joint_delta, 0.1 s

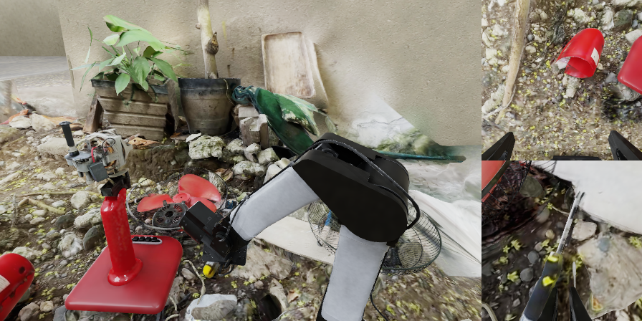R joints 31 91 40 -15 31 58, 314 -219 42, 56 -28 -78, -54 -84 -9, 14. L joints 14 77 96 -84 5 12, 273 352 310, 43 1 -90, 0 -100 -1, 95. Camera -107 -39 571, 77 -41 -49, -47 -88 0

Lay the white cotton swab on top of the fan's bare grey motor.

R502503497492497500501
